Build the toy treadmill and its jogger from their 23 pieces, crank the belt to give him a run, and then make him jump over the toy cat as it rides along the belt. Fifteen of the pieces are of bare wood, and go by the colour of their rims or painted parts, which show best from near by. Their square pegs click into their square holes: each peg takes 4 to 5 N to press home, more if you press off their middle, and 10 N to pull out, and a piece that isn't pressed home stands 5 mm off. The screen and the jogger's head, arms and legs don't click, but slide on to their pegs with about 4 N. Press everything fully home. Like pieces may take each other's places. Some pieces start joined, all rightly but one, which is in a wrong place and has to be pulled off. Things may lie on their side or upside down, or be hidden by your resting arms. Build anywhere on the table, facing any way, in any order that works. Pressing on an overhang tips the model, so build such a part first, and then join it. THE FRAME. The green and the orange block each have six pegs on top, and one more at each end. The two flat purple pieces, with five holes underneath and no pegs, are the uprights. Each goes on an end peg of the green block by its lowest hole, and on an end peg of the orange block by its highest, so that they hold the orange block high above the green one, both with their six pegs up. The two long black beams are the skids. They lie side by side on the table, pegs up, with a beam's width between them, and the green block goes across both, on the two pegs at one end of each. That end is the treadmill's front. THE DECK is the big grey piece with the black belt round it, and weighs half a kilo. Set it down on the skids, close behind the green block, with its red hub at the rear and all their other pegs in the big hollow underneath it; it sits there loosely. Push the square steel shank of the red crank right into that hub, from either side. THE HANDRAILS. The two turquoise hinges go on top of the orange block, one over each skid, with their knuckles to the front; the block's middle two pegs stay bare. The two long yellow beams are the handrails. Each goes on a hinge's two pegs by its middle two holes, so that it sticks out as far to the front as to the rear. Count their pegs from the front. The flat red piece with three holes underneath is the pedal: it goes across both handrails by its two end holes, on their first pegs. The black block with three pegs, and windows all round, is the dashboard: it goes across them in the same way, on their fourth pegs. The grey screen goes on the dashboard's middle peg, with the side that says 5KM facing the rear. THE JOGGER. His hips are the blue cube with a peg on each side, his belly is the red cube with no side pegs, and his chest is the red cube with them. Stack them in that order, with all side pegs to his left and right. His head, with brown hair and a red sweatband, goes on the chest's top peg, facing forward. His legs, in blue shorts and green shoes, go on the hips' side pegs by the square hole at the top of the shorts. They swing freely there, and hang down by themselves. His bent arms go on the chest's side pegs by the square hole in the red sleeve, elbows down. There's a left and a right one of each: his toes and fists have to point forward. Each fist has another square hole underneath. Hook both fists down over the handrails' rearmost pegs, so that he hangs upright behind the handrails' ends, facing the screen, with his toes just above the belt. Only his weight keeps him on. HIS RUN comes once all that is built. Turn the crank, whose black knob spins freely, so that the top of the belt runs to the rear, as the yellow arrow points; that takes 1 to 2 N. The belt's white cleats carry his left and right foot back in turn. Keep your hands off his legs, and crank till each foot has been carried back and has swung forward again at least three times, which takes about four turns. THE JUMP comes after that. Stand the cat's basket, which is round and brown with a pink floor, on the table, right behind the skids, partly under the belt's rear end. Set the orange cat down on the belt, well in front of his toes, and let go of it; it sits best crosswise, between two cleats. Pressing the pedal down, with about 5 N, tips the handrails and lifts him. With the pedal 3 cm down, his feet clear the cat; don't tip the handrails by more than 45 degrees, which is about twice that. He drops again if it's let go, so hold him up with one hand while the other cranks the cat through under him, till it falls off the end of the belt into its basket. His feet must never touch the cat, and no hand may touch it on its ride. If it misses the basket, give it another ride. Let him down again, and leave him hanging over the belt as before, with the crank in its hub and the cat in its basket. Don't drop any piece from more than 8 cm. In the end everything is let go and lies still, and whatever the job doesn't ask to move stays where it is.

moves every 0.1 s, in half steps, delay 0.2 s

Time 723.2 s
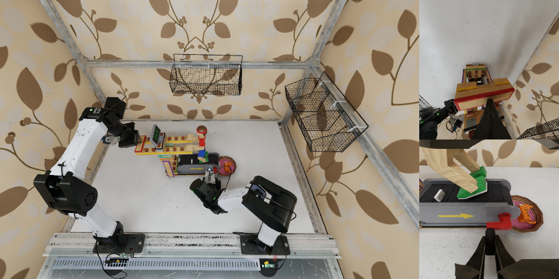C551 R496702348499551586600500501016 L417656368520593530486472595000

L500464500
L499448502
L500460500
L498482496
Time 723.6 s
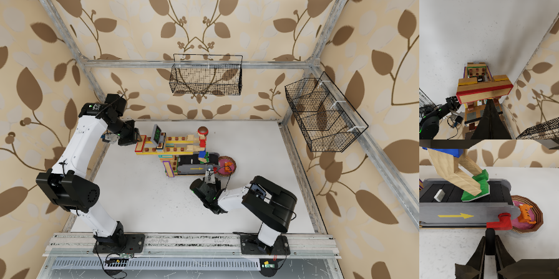C551 R496702348499551586600500501016 L417651368520594529486473595000

L499502492493498503500
L500506497
L499502504
L499502504
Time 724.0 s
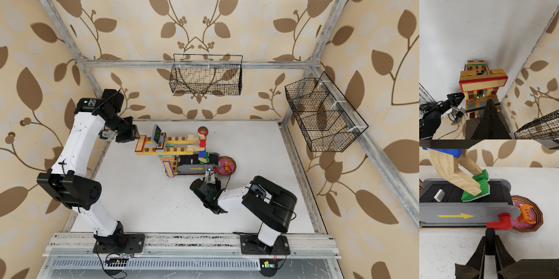C551 R496702348499551586600500501016 L417648367520594528486475596000

L498500506
L498500506
L498500506
L500500507
L498500506
L498500506
L500500507
L500500507
L498500506
L500500507
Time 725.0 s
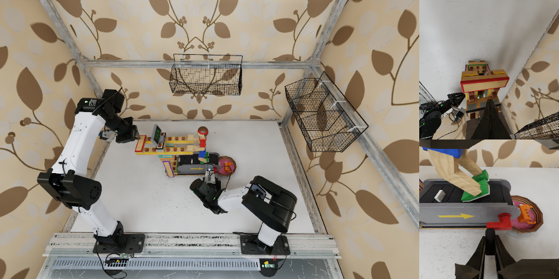C551 R496702349499551586600500501016 L417649367520594527486475596000

L500500507
L498500506
L498500506
L500500507
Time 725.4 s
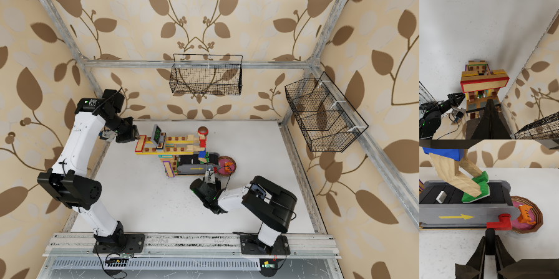C551 R496702349499550586600500501016 L417649367520594527486475596000

L498500506
L500500507
L500500507
L500500507
L498500506
R502498504500500500490 L498500506
R500496510502502501490 L500498507
R500494510 L500498507
R499494509 L501498506
R498496506 L499498504
R498498506 L499498504
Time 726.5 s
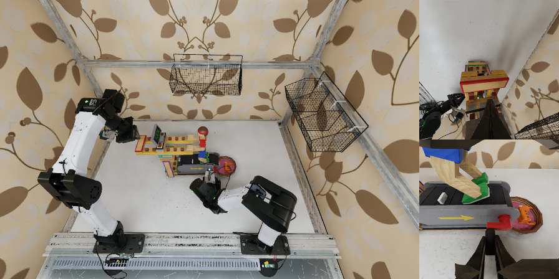C551 R496701349499550587600500500016 L417649367520594527486476596000

R498498506 L499498504
R498502503 L499498504
R497504500498498499490 L499498504
R497504500 L499498504
R497504500 L499498504
R497504500 L499498504
R497504500 L499498504
R497504500
hold
